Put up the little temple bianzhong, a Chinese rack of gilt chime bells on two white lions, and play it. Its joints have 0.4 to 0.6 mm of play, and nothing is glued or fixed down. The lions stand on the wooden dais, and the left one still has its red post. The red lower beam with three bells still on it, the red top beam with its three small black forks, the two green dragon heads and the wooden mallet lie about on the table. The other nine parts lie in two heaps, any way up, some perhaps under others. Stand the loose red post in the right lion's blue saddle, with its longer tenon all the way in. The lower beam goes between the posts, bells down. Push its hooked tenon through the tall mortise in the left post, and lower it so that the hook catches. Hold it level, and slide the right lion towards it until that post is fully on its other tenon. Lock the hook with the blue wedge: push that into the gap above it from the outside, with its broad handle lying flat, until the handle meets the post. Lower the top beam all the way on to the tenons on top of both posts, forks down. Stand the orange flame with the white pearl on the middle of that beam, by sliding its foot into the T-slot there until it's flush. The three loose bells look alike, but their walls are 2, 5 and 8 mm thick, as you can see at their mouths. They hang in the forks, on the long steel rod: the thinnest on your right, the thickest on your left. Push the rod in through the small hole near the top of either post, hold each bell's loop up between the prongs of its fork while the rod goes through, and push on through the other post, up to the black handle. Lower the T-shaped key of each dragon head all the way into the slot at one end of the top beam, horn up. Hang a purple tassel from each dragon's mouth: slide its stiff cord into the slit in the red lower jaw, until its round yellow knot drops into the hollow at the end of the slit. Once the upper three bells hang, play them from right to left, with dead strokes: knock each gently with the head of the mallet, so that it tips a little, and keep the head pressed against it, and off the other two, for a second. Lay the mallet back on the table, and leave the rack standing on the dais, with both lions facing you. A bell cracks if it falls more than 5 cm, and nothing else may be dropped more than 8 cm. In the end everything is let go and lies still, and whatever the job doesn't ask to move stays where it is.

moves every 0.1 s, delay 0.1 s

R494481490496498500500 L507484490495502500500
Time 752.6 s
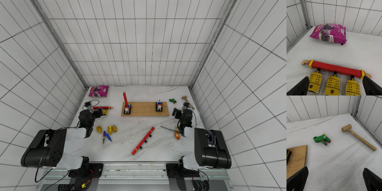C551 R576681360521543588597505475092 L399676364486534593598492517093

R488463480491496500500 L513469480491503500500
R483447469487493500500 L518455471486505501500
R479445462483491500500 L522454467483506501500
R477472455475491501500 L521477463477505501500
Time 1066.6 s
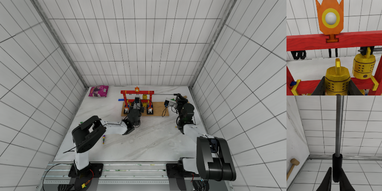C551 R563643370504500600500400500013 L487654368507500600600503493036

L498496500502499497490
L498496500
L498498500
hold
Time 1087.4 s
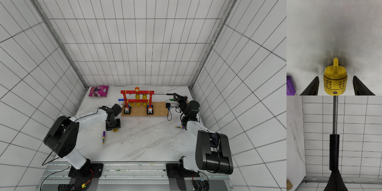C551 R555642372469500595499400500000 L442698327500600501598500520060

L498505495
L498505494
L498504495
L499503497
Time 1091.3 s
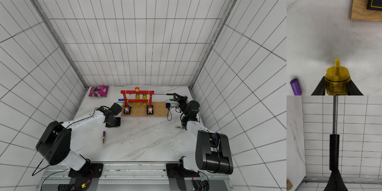C551 R555642372469500595499400500000 L445691334501597525600498502036

L519494537530511500490
L520490536531510500490
L521486536532509500490
L522480536533508500490
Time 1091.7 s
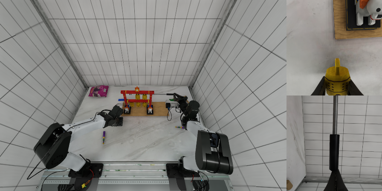C551 R555642372469500595499400500000 L449691341505588547600500490036

L523475536533507499490
L524469536534506499490
L525465535535505498490
L525461533535503497490
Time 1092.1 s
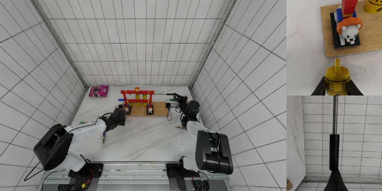C551 R555642372469500595499400500000 L455686349509573568598504483036

L525458531535502497490
L526455529535501496490
L525455527535499496490
L525456523534497495490
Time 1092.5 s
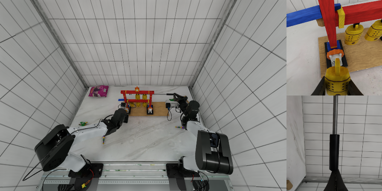C551 R555642372469500595499400500000 L462676355512553584598507481036

L524456520533496494490
L521453515532494492490
L519450511533493491490
L516450508531492489490
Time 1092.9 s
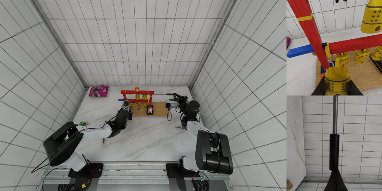C551 R555642372469500595499400500000 L469666360512528595598510485036

L513451507530491488490
L507459511524492489490
L503465514519493489490
L501472514514495490490
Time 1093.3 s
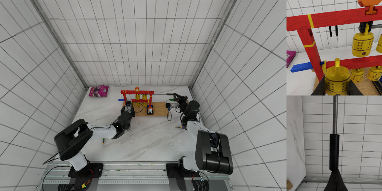C551 R555642372469500595499400500000 L472657363507507600600507493036

L501479509510497492490
L501487509508498494490
L500492509506499495490
L501494511505499496490
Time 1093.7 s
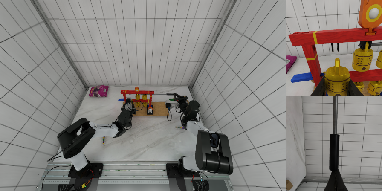C551 R555642372469500595499400500000 L472654366505503600600505495036

L502495511504500496490
L504494511504501496490
L504496508504501496490
L505498504503501497490
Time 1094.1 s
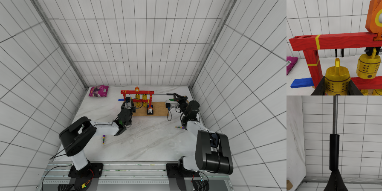C551 R555642372469500595499400500000 L471653369502502600600504498036

L506500502503502497490
L506499501503502497490
L506499501503502497490
L506498501503502497490
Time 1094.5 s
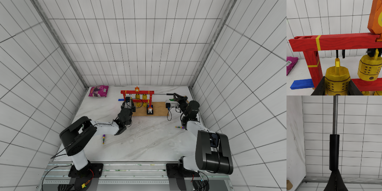C551 R555642372469500595499400500000 L471654369502502600600504497036

L505497501503502497490
L504495501503502497490
L503494500503501497490
L502495500
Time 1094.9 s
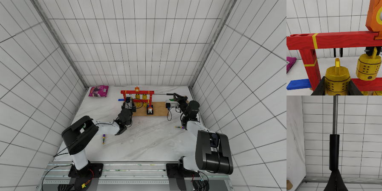C551 R555642372469500595499400500000 L472653369504500600600502496036

L501498500
hold
L500502500
L500503500
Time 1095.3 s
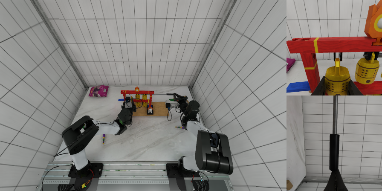C551 R555642372469500595499400500000 L472652369504498600600501496036

L500502500
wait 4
L500501501
L500501502
L501502502
L501503502
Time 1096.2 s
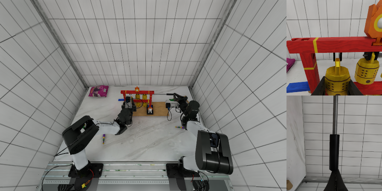C551 R555642372469500595499400500000 L473652370504498600600500496036

L501503501
L500503500
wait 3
L500501501
L500501502
L500501502
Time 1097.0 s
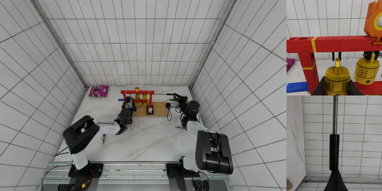C551 R555642372469500595499400500000 L473653370504499600600501496036

L500500503
L500500503
L500499504
L499499504
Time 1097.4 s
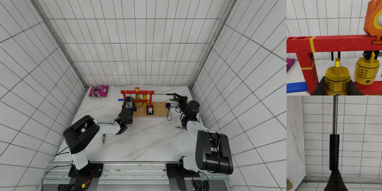C551 R555642372469500595499400500000 L473653370504499600600501496036

L499499504
L498500504
L499500504
L499499505
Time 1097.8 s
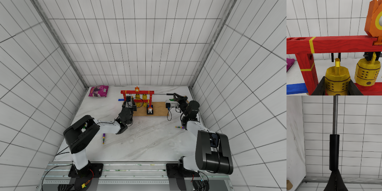C551 R555642372469500595499400500000 L473653371504499600600501496036

L500499505
L500498506
L500499506
L500499506
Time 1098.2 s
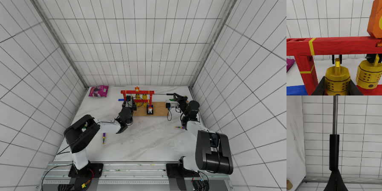C551 R555642372469500595499400500000 L473653372503499600600501497036

L500499506
L500499506
L500499506
L501499504
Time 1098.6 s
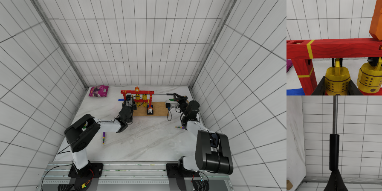C551 R555642372469500595499400500000 L473652374503499600600501497036

L500499503
hold
hold
hold
R498500500
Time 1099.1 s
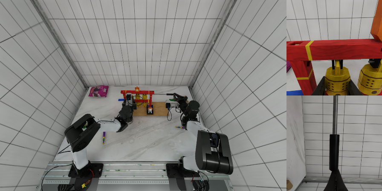C551 R555642372469500595499400500000 L473652374504499600600501496036

R495500500 L500499502
R492500500
R491500500
R489500499
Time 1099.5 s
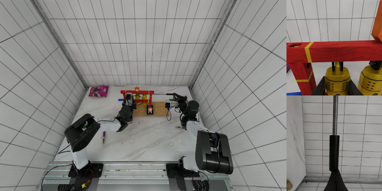C551 R555642373470500596499400500000 L473652375504499600600501496036

R488500499
R485500498
R485500499
R486500498
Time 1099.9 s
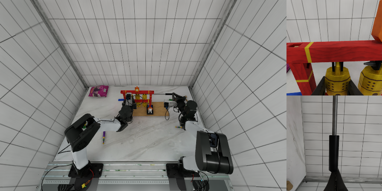C551 R552642373471500596499400499000 L473652375504499600600501496036

R486501498
R487501498
R487502499
R489502499
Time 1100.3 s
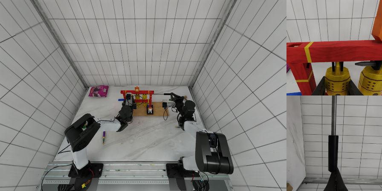C551 R549642373471499596499400499000 L473652375504499600600501496036

R491502499
R493502498
R494502498
R494502498
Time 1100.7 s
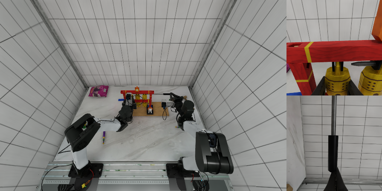C551 R549642373471499596499400499000 L473652375504499600600501496036

R494501498
R494502498
R495502499
R498501499
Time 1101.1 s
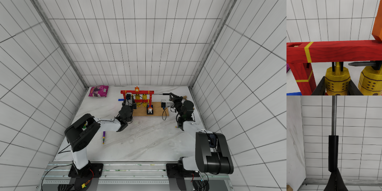C551 R548642373470500595499400499000 L473652375504499600600501496036

hold
hold
R498501500 L502500499
R497501500 L503500497
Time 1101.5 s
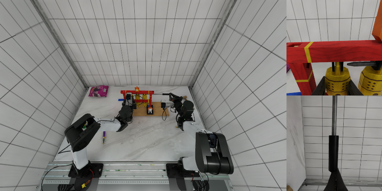C551 R547642372470500595499400499000 L473652375504499600600501496036

R496500500 L503500498
R496500500
R497500501
R498500501
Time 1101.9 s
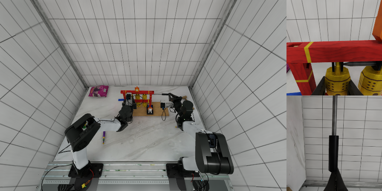C551 R546642372468500595499400500000 L473652375504499600600501496036

R498500501
R497500501
R497501501
R498501502
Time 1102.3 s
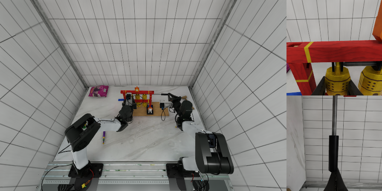C551 R544642372468500595499400500000 L473652375503499600600501497036

R499500502
R498500502
R498500502
R498500502
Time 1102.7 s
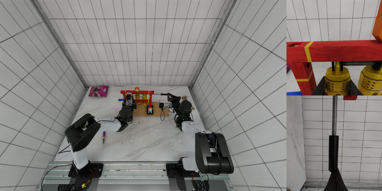C551 R543642372468500595499400500000 L473652375503499600600501497036

R498500502
R497500502
R496501501
R495501501
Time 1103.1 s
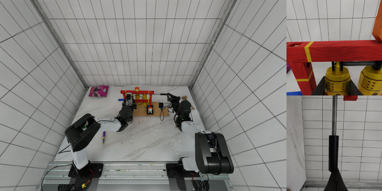C551 R543642372469500595499400500000 L473652375503499600600501497036

R494501501
R494501501
R495501501
R496501501
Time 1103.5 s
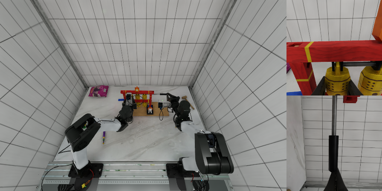C551 R542642372469500595499400499000 L473652375503499600600501497036

R499501502
R501501502
R501501502
R501501502
R501501502
R501501502
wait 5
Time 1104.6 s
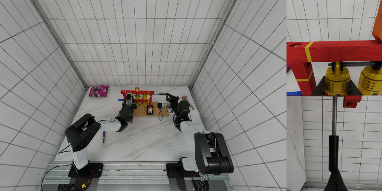C551 R541642372469500595499400499000 L473652375503499600600501497036

hold
hold
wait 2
R499500500 L500500500500501500514
R497500499 L500500500500501500512
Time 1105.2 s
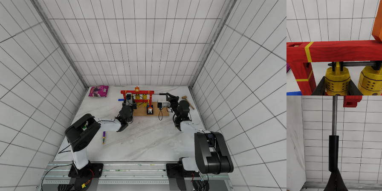C551 R541642373469500595499400499000 L473652375503499600600501497038

R497500499 L499500500500500500509
R498500499 L495500500
L495501501
R498500499 L495500501
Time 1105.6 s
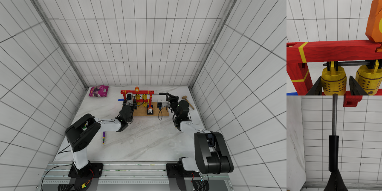C551 R541642373470500595499400499000 L474652374505499600600501495047

R498500499 L495500501
R498500499 L495500501
L496500500
L496500500
L497501500
L497500500
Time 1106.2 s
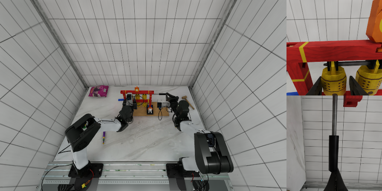C551 R541642373470500595499400499000 L474652374505499600600501495047

hold
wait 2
R497501499 L499501491
R495500499 L499502482
R493501500 L498504474
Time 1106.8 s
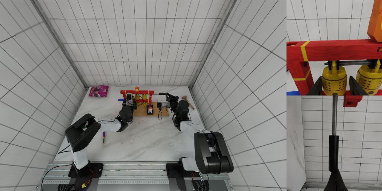C551 R540642373469500595499400499000 L473655372504500600600503496047

R493500500 L500499470
R493500500 L500494471502500498500
R493501500 L498494472503499497500
R492501500 L497493481502499497500
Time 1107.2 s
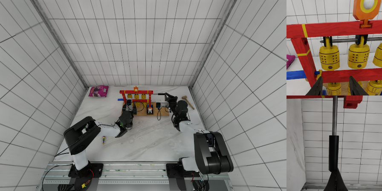C551 R538642373470500595499400499000 L473657364505501600600503495047

R492501501 L497493490502499498500
R493501501 L498490497502499498500
R494501501 L498490498
R496501501 L499491498
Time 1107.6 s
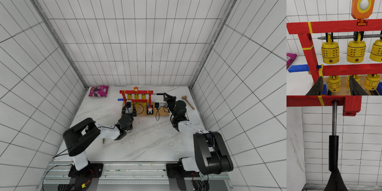C551 R536642373469500595499400499000 L473658362504500600600502496047

R496501502 L499491498
R496501502 L499493498
R496501502 L500496498
R497501502
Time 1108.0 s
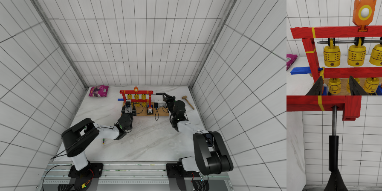C551 R535642372469500595499400499000 L473655362503499600600500497047

R497501502 L501502499
R497501502 L501502499
R496501502
R496501502
